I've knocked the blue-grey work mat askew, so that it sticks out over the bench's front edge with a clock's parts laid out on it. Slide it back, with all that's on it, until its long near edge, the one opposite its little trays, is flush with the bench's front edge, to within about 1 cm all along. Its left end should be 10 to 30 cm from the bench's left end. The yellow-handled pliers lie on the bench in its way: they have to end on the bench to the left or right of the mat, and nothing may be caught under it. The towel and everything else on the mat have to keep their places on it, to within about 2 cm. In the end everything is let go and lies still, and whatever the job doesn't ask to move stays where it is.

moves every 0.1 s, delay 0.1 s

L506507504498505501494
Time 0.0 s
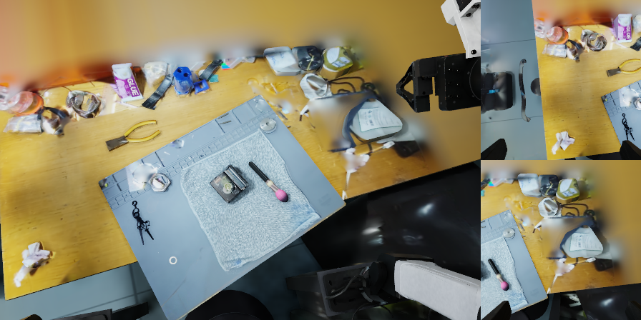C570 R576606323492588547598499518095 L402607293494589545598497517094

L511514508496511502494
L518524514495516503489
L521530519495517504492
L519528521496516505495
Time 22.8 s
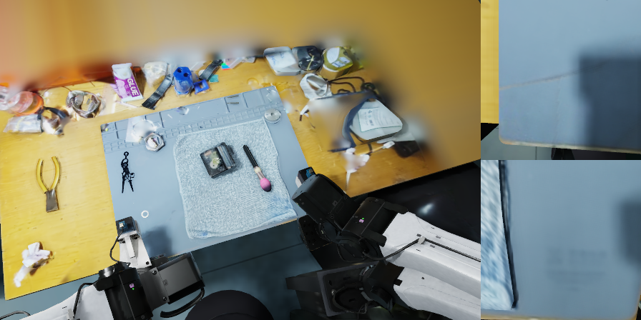C570 R549684283494598520594498534000 L464682258489596525594502533000

R485488517508505503500 L492499512503503500500
R485488517507505503500 L492499512503503499500
R485488517507504503500 L493499512503503499500
R486488517507503503500 L494499510503502499500
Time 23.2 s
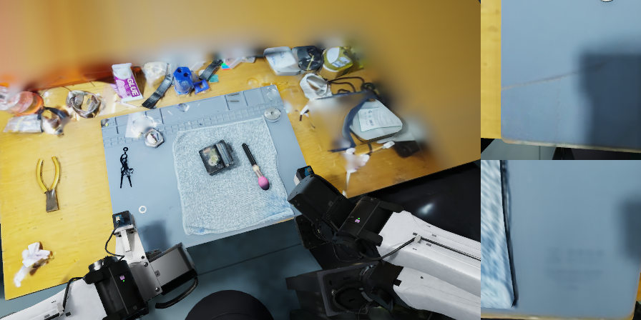C570 R548684284495598521595498531000 L462682260490596525595502531000

R487488516507502503500 L495499509504501499500
R487488516507502503500 L495499509505500500500
R487488516507501503500 L496500509506499500500
R487489516507501504500 L496500509506499500500
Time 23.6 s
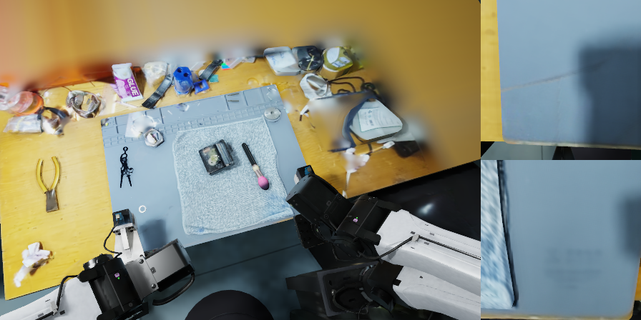C570 R548683284496598521595498530000 L462681260491597523596502529000

R487489516507501504500 L496500509505499500500
R488490515507501504500 L495500509505499500500
R489492512506501504500 L495500508505499501500
R491495508504500503500 L495500508504498501500
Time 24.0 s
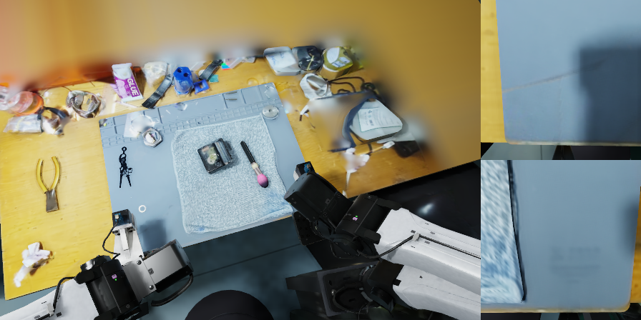C570 R546682286496597525596497529000 L462682260492597524596501528000

R493497506503500503500 L495500508504498502500
R493497505502500503500 L495500508504498502500
R494497505502500503500 L495500508504498502500
R494498505502500503500 L495500508504498502500
R494498505502500503500 L495500508504498502500
R494498505502500503500 L495500508504498502500
R495498505502500503500 L495500508504498502500
R495498505502500503500 L495500508504498502500
R494498504 L495500508504498502500
R494498504 L495500508504498502500
R495498504 L495500508504498502500
R495498504 L495500508504498502500
R495498504 L495500508504498502500
R497497499 L497499502504498502500
R500496493 L499498496504498502500
R504485485502500502540 L503487488504498502540
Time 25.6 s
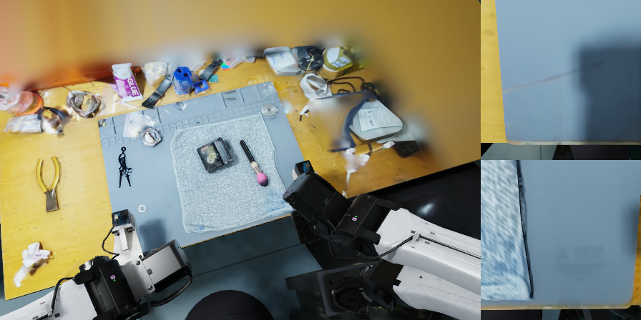C570 R545681286494596526596498529000 L462681260493597525596500528000

R510476477501500500540 L507477479503498501540
R519469478498502495540 L508463481500498499540
R533473473492503487540 L507454486498497498540
R543483471487503481540 L501454490497497499540
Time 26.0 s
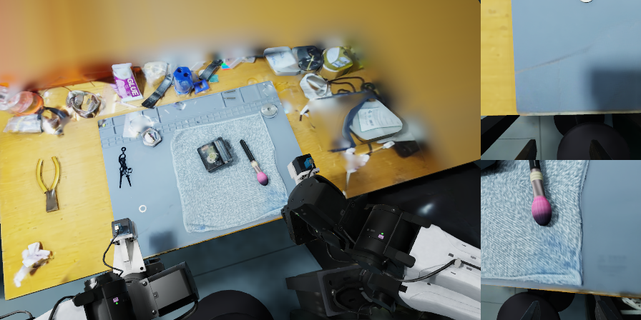C570 R536666288475589538594513531056 L464674258492594532596499527054

R546489469486502478530 L496458489495498502531
R546503469485501478513 L494475487494499503514
R545515469486500478505 L495487488494500503506
R545524470486500479500 L497497487494501502500
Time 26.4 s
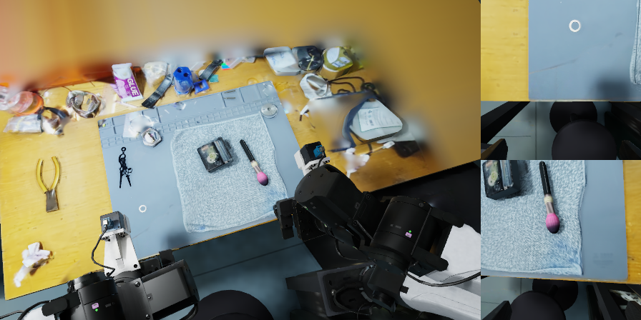C570 R536655288476589538595513530094 L464662258491594533595498530093

R542524471486500480500 L500498489495500500500
R540523473487500481500 L503498490495500499500
R539523474488500482500 L505498491495500498500
R536521475488500483500 L506498492496501498500
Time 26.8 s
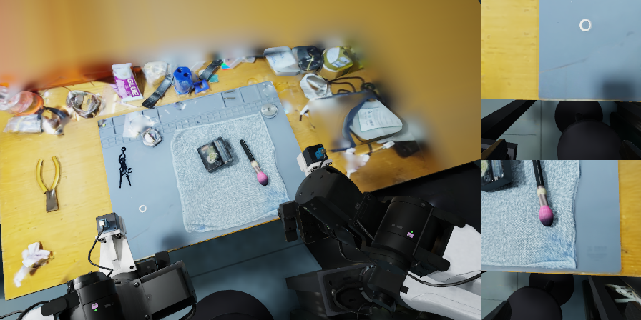C570 R538656287479591536595510529094 L462662257488594531595502530093

R533519478489500484500 L506499493496501497500
R528516481491500486500 L503500494497500498500
R523512484492500489500 L501500497
R519509487494500491500 L501500499
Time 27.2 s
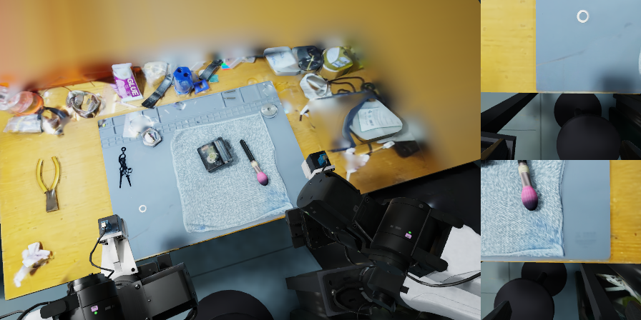C570 R543659284486594532596504529094 L463662256490595529595501530093

R514505490495500493500
R509503493497500496500
R506502496498500497500
R502501498
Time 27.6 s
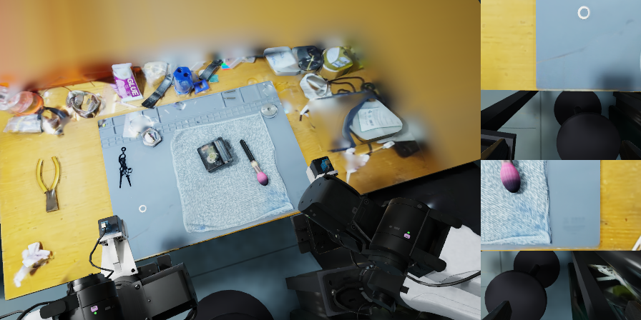C570 R547661281492596528596499529094 L463662255490596528595501530093

hold
hold
hold
hold
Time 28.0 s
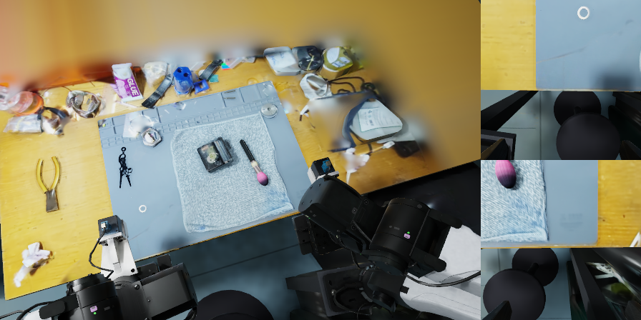C570 R547661281493596528596498529094 L463662255490596528595501530093

hold
hold
hold
hold
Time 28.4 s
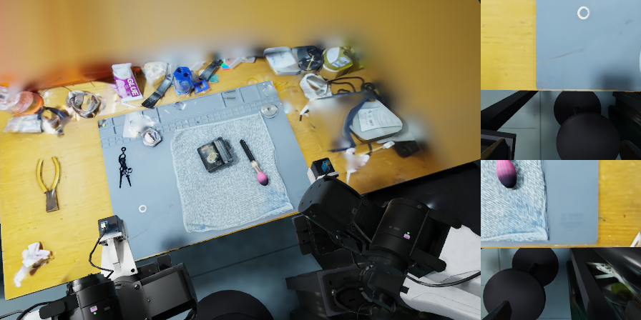C570 R547661281493596528596499529094 L463662255490596528595501530093

hold
hold
hold
hold
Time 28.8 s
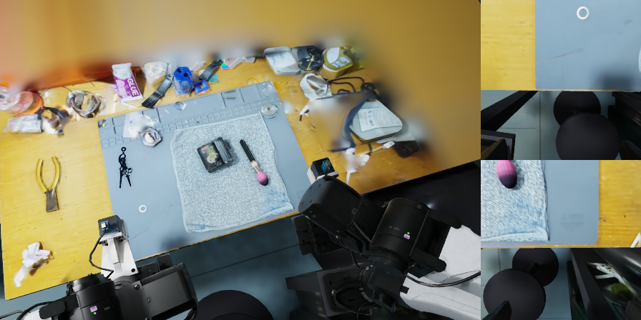C570 R547661281493596528596499529094 L463662255491596528595500530093

hold
hold
hold
hold
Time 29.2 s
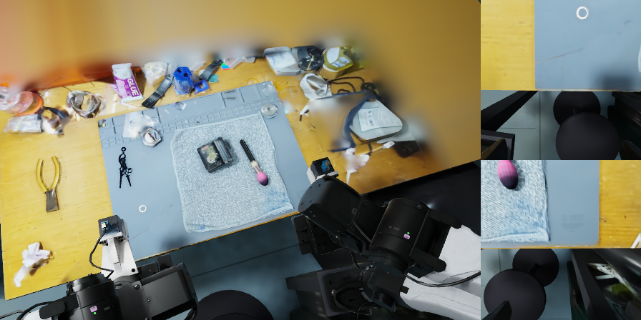C570 R547661281493596528596499529094 L464662255491596528595500530093

done
